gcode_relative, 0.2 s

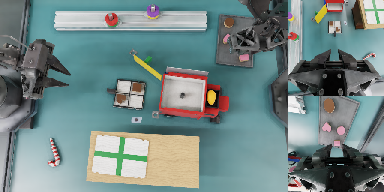R 149 -289 40, 1 1 -100, 14 -99 -1, 37. L 44 243 101, -8 -66 -75, -99 12 0, 26. Camera -167 -9 796, 23 4 -97, 1 -100 -4

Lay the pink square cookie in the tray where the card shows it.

T1 G91 G1 X-0.3 Y-0.2 Z-0.7 A0.0 B0.0 C0.0 S37.8
T2 G91 G1 X0.0 Y0.0 Z0.0 A0.0 B0.0 C0.0 S26.3
